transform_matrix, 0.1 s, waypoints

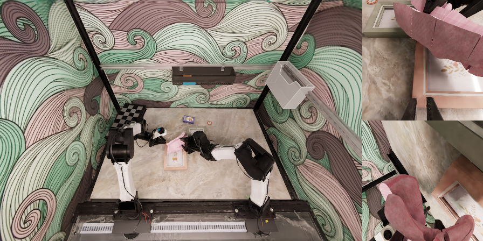R 373 59 88, 55 68 -48, -60 -7 -80, 29. L 394 177 58, 5 -82 -58, -100 -4 -2, 13. Camera -129 69 885, 65 -1 -76, -1 -100 0
right matrix: 0.579 -0.598 0.554 0.373 -0.729 -0.074 0.681 0.059 -0.366 -0.798 -0.479 0.088; gripper: 0.029
left matrix: 0.008 -0.999 0.048 0.394 -0.577 -0.044 -0.815 0.177 0.817 -0.022 -0.577 0.058; gripper: 0.013

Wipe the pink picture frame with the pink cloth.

right matrix: 0.579 -0.594 0.559 0.377 -0.729 -0.070 0.680 0.068 -0.365 -0.801 -0.474 0.072; gripper: 0.022
left matrix: 0.029 -0.999 0.035 0.394 -0.577 -0.046 -0.815 0.171 0.816 0.004 -0.578 0.039; gripper: 0.012
